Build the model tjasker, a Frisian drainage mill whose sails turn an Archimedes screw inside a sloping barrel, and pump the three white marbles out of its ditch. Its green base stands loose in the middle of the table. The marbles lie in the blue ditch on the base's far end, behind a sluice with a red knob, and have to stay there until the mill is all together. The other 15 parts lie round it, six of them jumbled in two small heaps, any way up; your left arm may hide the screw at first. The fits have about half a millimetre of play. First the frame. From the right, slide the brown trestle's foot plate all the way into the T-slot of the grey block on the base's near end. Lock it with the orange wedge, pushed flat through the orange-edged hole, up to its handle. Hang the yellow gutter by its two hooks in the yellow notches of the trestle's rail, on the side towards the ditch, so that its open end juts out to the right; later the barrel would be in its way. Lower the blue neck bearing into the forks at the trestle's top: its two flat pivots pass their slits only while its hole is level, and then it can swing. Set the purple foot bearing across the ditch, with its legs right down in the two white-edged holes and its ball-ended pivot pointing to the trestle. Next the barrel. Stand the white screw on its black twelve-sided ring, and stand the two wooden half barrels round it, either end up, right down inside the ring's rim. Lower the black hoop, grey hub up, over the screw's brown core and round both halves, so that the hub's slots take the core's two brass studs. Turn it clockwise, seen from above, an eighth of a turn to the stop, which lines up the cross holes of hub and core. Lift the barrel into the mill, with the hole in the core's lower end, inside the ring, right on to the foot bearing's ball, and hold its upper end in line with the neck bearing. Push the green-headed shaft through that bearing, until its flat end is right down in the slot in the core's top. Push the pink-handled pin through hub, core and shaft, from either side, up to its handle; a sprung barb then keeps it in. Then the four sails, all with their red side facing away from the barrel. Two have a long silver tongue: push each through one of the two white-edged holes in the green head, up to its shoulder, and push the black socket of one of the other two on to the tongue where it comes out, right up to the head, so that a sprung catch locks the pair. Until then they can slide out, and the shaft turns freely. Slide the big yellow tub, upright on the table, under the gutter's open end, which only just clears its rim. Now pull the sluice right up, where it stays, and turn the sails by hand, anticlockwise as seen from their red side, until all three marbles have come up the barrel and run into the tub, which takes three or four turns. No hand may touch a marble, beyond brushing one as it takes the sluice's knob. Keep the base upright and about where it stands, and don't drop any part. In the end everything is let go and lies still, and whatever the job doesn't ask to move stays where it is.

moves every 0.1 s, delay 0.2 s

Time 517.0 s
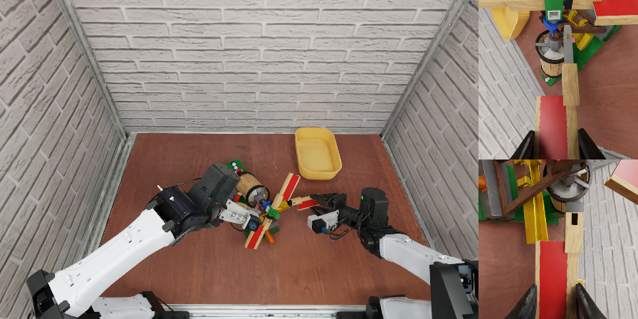C551 R560693363431536563493411544040 L493660349523573564457567439040

hold
hold
hold
hold
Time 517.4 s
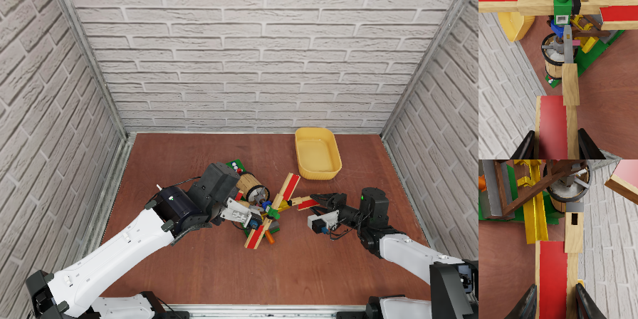C551 R560693363431536563493411544040 L494659350525572564458568440040

L499502499
L499502499
L499502499
L499502499
L499502500
L499502500
L499502500
L499502500
L499502500
L499502500
L500503501500499500500
L502503502
L503503502501498500500
L505504503
L507505504
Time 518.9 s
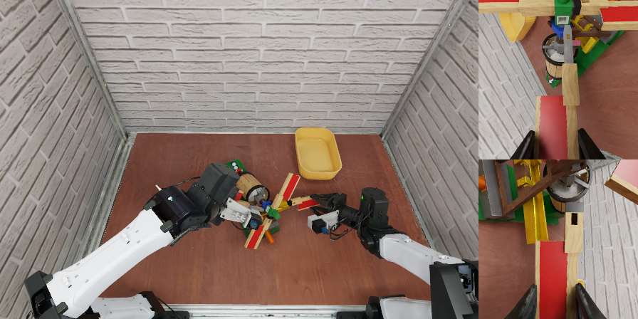C551 R560693363431536563493411544040 L494659349526572564458568440040

L507507505
L507508506
L505507505
L503507505
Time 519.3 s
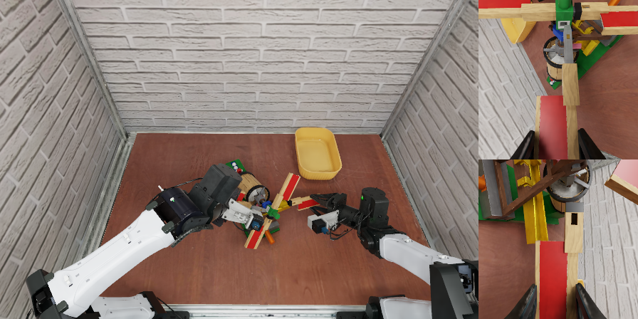C551 R560693363431536563493411544040 L496659349526572565458569441040

L502506504
L502506504
L502506504
L502505504
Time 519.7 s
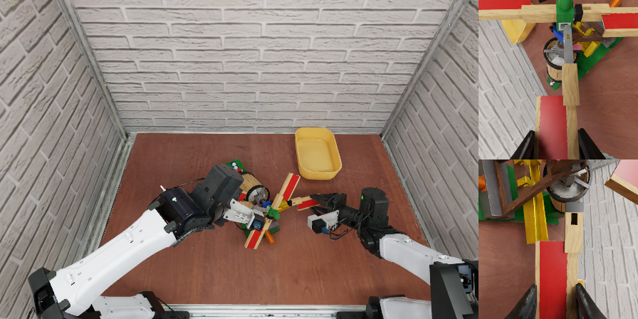C551 R560693363431536563493411544040 L496659349526572565458569441040

L501503503
hold
hold
hold
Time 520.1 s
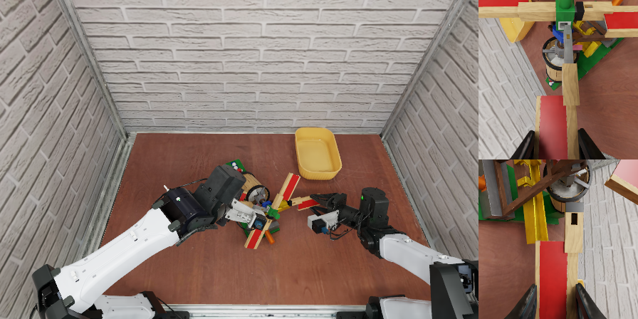C551 R560693363431536563493411544040 L497661350525572565459569440040

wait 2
L500502499500499499500
L501503498
L502504498
L503502499
